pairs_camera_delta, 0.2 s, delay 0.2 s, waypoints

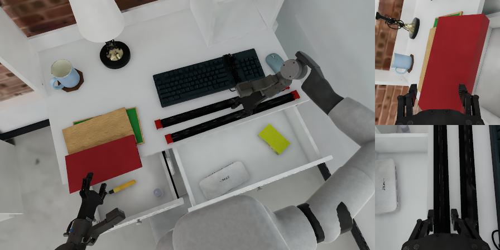R 183 -52 1032, -59 46 66, -35 -89 29, 29. L -305 189 927, 7 -77 64, 36 62 70, 69. Camera 1028, 0 -31 -95

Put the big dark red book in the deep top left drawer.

R: position x=+1 y=-1 z=-1 rotation rx=+0.0 ry=-0.2 rz=+0.1 grip=-1 | L: position x=+20 y=+32 z=+16 rotation rx=+9.0 ry=-10.8 rz=+7.9 grip=+1
